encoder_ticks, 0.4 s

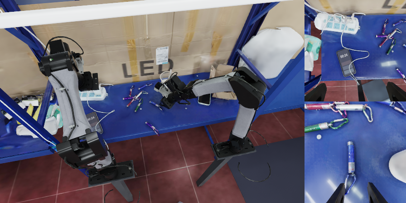R joints 42 102 59 -11 0 -2, 322 -14 52, 43 40 -81, 69 -72 0, 36. L joints 12 76 99 -85 8 11, 273 346 310, 49 -2 -87, -2 -100 1, 92. Camera -248 159 815, 61 -12 -79, -19 -98 -1
2523,3203,2721,1925,2044,2023,36,2180,2911,3178,1086,2134,2174,92

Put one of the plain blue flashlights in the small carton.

2534,3236,2773,1944,2034,2021,37,2180,2911,3178,1086,2134,2174,92
